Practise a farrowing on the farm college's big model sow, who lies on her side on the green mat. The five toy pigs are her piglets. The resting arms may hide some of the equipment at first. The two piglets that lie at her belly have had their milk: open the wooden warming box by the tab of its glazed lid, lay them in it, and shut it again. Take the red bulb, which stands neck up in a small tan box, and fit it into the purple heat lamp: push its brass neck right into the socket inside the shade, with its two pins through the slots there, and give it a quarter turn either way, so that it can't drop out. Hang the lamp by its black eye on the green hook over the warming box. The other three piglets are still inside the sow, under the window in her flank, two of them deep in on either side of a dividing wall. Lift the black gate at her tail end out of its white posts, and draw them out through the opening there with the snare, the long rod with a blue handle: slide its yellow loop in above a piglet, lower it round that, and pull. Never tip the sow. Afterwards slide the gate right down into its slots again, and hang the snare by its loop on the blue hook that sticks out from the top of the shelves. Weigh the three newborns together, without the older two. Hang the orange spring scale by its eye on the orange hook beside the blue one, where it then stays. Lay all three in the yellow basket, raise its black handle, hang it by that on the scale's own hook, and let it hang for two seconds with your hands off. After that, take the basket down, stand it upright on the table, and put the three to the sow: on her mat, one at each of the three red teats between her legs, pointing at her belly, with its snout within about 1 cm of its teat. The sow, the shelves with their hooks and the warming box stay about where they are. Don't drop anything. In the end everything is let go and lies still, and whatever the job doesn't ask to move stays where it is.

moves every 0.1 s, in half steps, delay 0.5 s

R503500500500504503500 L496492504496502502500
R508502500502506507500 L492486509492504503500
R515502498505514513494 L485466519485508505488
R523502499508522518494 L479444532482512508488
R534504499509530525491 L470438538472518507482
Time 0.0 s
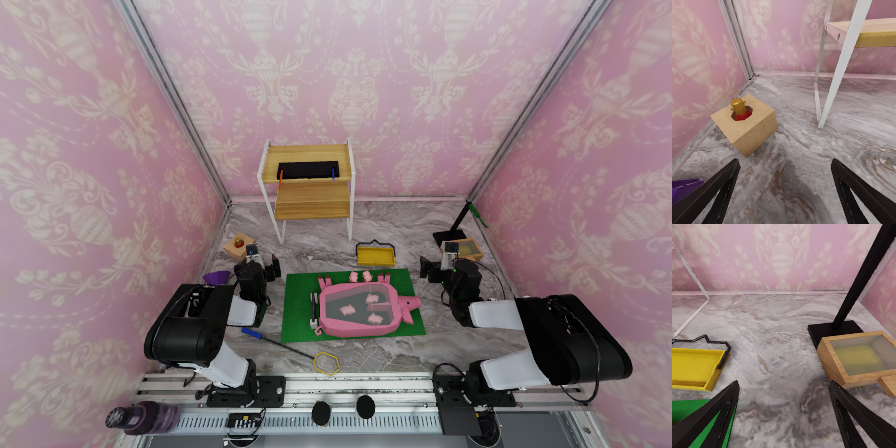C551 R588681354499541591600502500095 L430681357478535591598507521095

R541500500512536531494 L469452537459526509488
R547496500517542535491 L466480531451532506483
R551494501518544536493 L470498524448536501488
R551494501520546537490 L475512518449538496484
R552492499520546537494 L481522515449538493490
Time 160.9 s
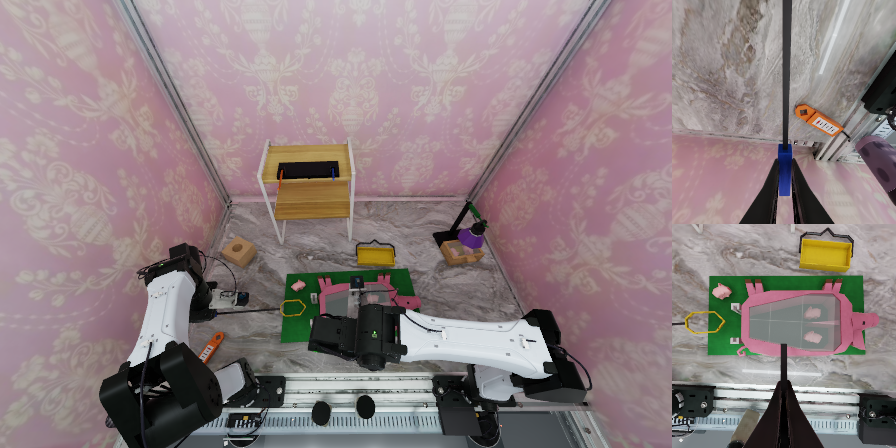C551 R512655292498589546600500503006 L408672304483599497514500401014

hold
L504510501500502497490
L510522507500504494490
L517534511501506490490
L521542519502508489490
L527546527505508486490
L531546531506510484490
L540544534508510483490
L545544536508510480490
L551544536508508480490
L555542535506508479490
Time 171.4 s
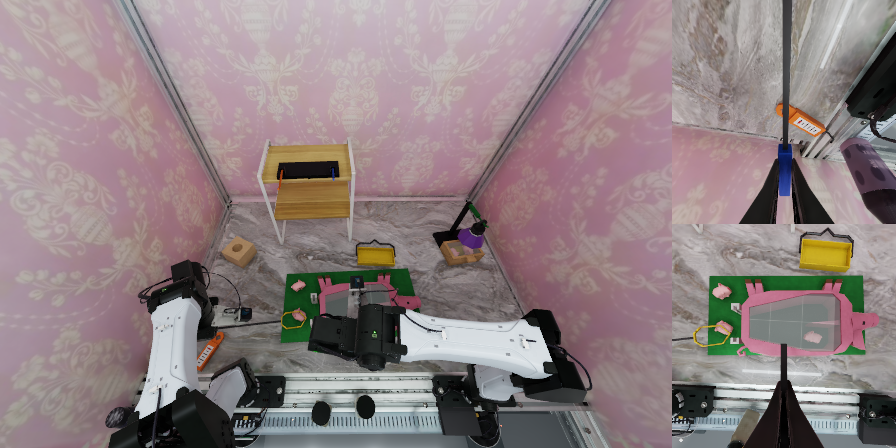C551 R512655292498589546600500503006 L410674294476597499518503402014

L497504465489498506490
L497506468487500505490
L497508470489500503490
L498508473489500503490
L498508473490500505490
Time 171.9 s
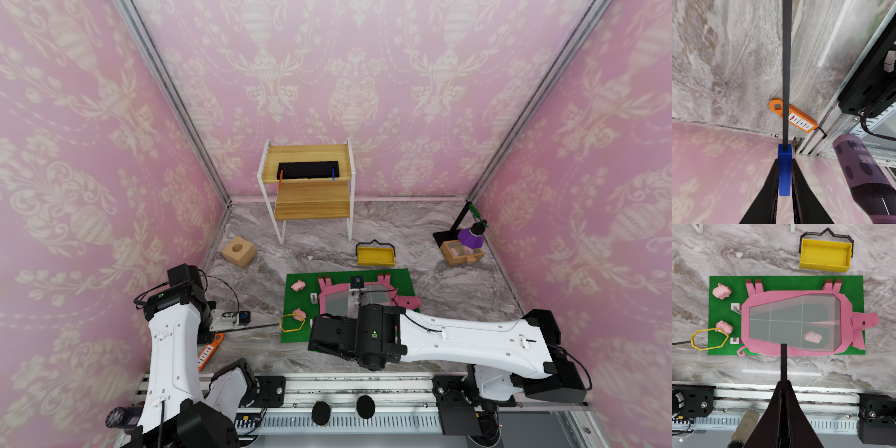C551 R512655292498589546600500503006 L410672291474597498520504402014

L498506473490500505490
L498506473490500505490
L496506475490500505490
L496506475490500505490
L496506475490500505490
L496506475490500505490
L496506475490500505490
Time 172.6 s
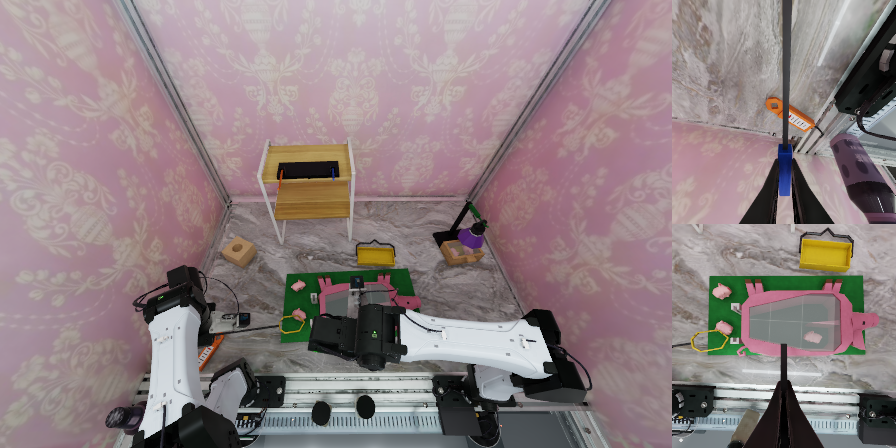C551 R512655292498589546600500503006 L410672290473596497521503402014

L496506475489500503490
L498504479492500503490
L498502485493500502490
L500502489
L500502492
L500502492
L500502492
L500502492
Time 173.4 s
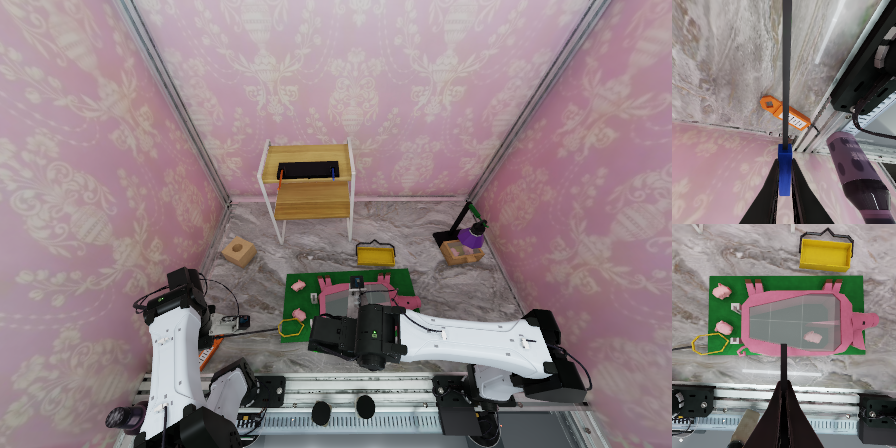C551 R512655292498589546600500503006 L409673288472596495521501402014

L500502492
L500502492
L500502492
L500502494
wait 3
L501486499
L503472500
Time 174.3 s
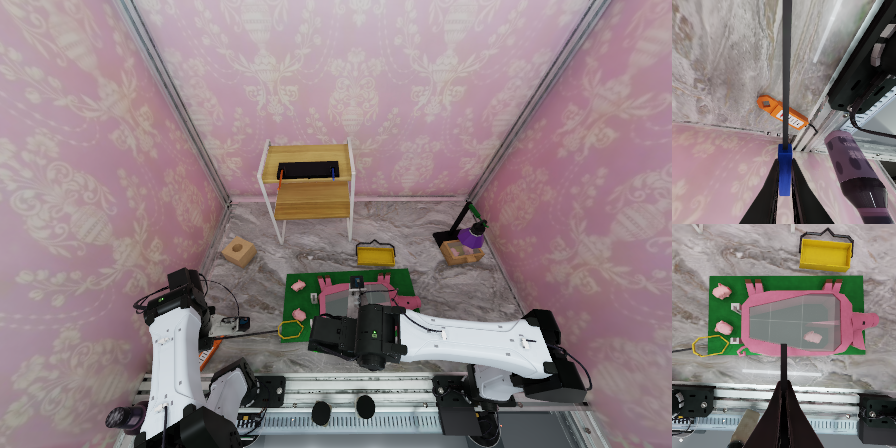C551 R512655292498589546600500503006 L409673287472596493521499402014

L506448500
L506426505
L502444524504502498490
L500474538501504493490
L496508554500504489490
L494522563502504486490
L494516560510504490490
